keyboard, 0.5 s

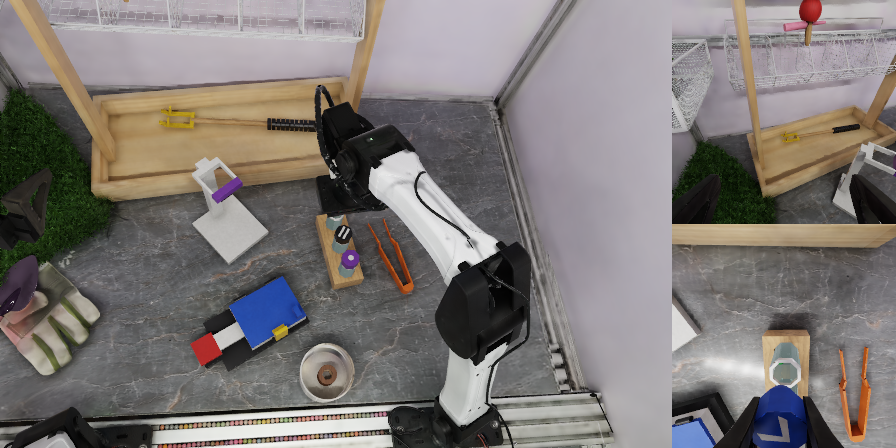R 89 735 391, -7 98 18, 97 3 24, 30. L -359 519 299, 19 17 97, 98 1 -19, 90. Camera 865, 10 90 43, 99 -11 0

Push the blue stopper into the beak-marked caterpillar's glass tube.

R> w1 x7
